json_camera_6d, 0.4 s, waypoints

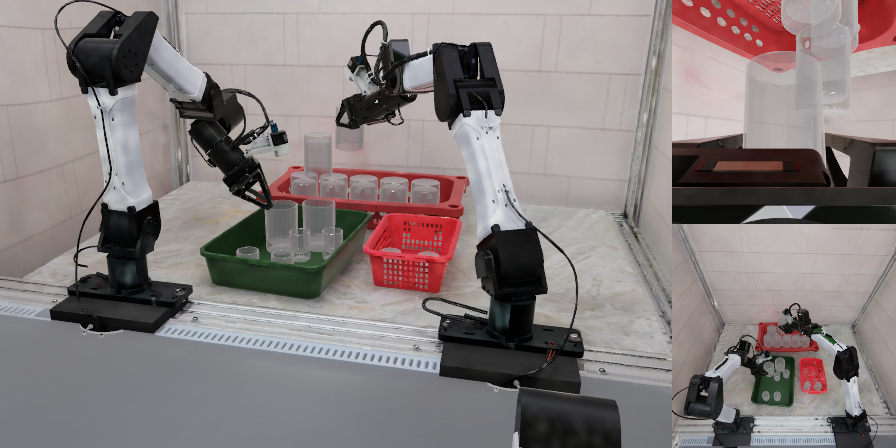R 34 -235 1448, -56 18 81, -77 25 -59, 65. L -138 -49 1277, 64 73 24, -10 -22 97, 84. Camera 489, 0 -94 -33
{"right": {"position": [0.034, -0.235, 1.448], "rotation": [0.305, 0.952, 0.000, -0.769, 0.246, -0.590], "gripper": 0.065}, "left": {"position": [-0.138, -0.049, 1.277], "rotation": [-0.762, 0.644, 0.066, -0.105, -0.223, 0.969], "gripper": 0.084}}

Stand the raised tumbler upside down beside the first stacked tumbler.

{"right": {"position": [0.032, -0.211, 1.456], "rotation": [0.313, 0.948, -0.055, -0.763, 0.217, -0.609], "gripper": 0.054}, "left": {"position": [-0.136, -0.061, 1.282], "rotation": [-0.771, 0.627, 0.110, -0.093, -0.283, 0.955], "gripper": 0.083}}
